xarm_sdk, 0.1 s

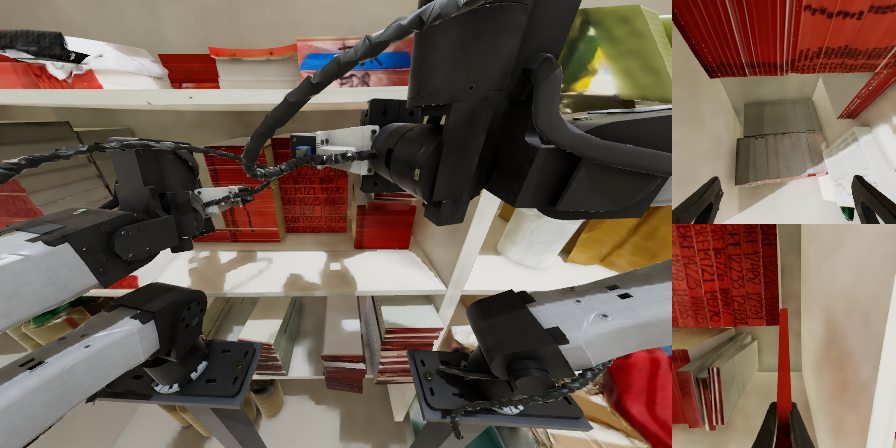R 182 -46 726, 97 23 -2, 3 -2 100, 9. L 218 313 615, 80 58 -15, -13 -7 -99, 92. Camera -138 -12 763, 87 4 -49, 5 -100 0
right.set_servo_cartesian([182.1, -45.9, 725.9, 91.1, -1.6, 103.2])
right.set_gripper_position(83)
left.set_servo_cartesian([218.3, 312.8, 615.2, -98.4, 1.1, -54.3])
left.set_gripper_position(843)

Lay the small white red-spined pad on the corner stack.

right.set_servo_cartesian([219.5, -63.3, 710.0, 90.9, -0.6, 94.1])
right.set_gripper_position(0)
left.set_gripper_position(848)
